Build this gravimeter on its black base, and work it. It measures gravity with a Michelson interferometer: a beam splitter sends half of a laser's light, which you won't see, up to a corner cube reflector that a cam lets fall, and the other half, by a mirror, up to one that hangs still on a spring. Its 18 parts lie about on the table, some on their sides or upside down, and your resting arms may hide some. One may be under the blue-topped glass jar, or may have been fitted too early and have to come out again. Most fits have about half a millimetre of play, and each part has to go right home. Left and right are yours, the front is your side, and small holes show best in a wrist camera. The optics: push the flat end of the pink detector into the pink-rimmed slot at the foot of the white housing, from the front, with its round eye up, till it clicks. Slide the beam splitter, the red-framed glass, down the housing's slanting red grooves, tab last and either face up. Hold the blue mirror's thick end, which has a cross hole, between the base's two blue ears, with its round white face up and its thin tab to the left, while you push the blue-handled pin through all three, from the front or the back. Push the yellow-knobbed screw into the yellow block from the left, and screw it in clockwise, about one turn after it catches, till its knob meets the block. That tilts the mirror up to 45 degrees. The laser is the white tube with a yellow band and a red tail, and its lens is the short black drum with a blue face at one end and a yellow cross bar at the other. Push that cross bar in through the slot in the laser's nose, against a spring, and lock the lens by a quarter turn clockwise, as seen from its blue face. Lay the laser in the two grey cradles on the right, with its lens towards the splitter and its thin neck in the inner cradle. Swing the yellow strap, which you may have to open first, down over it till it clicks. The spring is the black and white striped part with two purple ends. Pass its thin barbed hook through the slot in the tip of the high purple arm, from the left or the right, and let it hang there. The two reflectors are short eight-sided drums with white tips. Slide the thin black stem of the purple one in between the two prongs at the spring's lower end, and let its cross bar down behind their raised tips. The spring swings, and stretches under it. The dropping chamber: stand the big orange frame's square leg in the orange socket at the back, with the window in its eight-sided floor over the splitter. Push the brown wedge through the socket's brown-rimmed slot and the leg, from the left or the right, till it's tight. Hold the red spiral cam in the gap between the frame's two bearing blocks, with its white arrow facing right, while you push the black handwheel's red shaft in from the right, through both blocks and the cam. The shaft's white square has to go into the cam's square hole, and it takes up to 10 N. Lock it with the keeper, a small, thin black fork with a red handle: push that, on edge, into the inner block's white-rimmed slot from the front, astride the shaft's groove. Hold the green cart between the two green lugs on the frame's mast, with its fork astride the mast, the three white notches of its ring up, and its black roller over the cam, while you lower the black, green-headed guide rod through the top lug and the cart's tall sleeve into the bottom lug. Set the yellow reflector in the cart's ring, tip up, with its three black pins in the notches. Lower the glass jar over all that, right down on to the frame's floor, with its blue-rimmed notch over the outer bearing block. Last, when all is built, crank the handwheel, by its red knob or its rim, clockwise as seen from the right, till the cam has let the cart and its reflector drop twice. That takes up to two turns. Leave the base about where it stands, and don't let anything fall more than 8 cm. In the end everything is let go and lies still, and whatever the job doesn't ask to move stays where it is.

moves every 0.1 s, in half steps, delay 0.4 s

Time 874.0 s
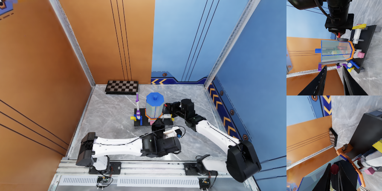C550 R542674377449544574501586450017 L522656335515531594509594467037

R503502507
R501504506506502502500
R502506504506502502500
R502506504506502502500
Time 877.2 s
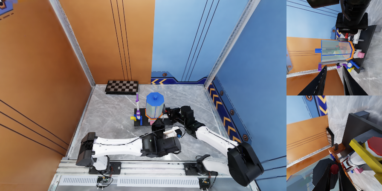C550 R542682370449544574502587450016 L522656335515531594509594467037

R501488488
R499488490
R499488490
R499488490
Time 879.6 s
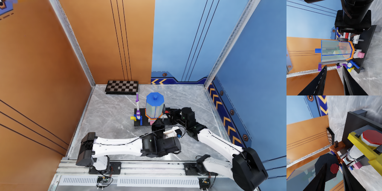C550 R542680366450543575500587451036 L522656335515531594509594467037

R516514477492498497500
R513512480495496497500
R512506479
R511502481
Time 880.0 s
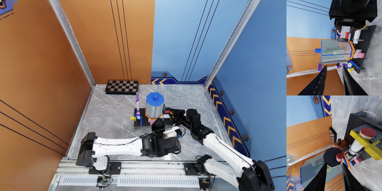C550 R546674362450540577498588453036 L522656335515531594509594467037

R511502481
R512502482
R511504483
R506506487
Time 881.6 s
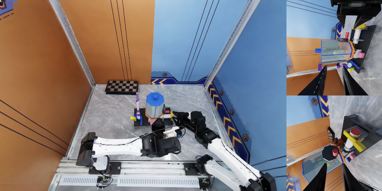C550 R550674356450542575500587451036 L522656335515531594509594467037

hold
hold
hold
hold
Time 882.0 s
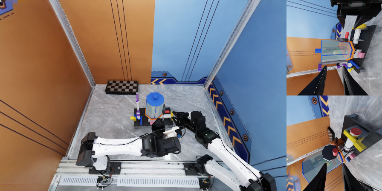C550 R550674356449542575501587451036 L522656335515531594509594467037

hold
hold
hold
hold
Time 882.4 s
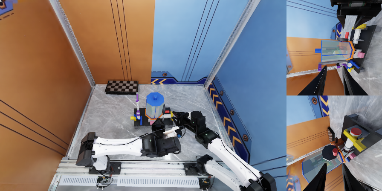C550 R550674356449542575501587451036 L522656335515531594509594467037

hold
hold
hold
hold
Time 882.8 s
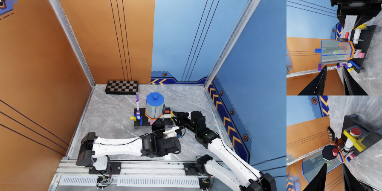C550 R550674356449542575501587451036 L522656335515531594509594467037

done
